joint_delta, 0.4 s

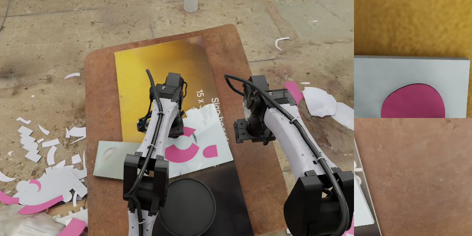R joints 3 114 102 -70 6 3, 416 -185 310, 17 -9 -98, -1 -100 9, 65. L joints -15 145 139 -74 3 -109, 508 49 239, 16 -8 -98, 98 9 15, 44. Camera 21 76 1038, 56 -4 -83, -8 -100 0

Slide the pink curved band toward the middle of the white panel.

R500500500500500500501 L484511518497503455497
